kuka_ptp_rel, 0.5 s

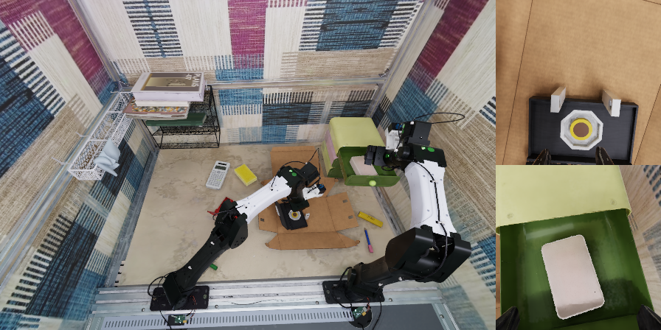R joints -21 86 92 -55 -5 -5, 381 -438 284, 63 -16 -76, -24 -97 0, 93. L joints -55 149 148 -73 4 21, 308 -158 81, 8 -27 -96, -97 -23 -1, 34. Camera -109 46 883, 63 0 -78, -3 -100 -3

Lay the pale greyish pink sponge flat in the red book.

R: GRIP(93.8)
L: PTP_REL {A1 0.11, A2 1.32, A3 6.31, A4 -3.89, A5 0.13, A6 0.04}
L: GRIP(32.7)
